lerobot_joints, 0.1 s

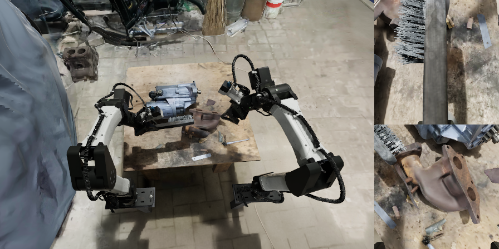R joints 13 78 80 -65 -25 -38, 290 -145 239, 32 50 -81, 84 -55 -1, 86. L joints -1 85 63 -62 44 79, 265 159 150, 7 -70 -71, -99 -12 2, 17. Camera -142 49 900, 48 -3 -87, -4 -100 1
{"right_j1.pos": 12.5, "right_j2.pos": 77.9, "right_j3.pos": 80.1, "right_j4.pos": -64.8, "right_j5.pos": -24.8, "right_j6.pos": -38.1, "right_grip.pos": 91, "left_j1.pos": -0.8, "left_j2.pos": 84.9, "left_j3.pos": 63.3, "left_j4.pos": -62.3, "left_j5.pos": 44.4, "left_j6.pos": 79.3, "left_grip.pos": 18}

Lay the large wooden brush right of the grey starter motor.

{"right_j1.pos": 16.7, "right_j2.pos": 83.1, "right_j3.pos": 81.0, "right_j4.pos": -61.2, "right_j5.pos": -33.0, "right_j6.pos": -46.7, "right_grip.pos": 90, "left_j1.pos": -0.3, "left_j2.pos": 82.2, "left_j3.pos": 63.9, "left_j4.pos": -64.2, "left_j5.pos": 44.0, "left_j6.pos": 78.1, "left_grip.pos": 0}
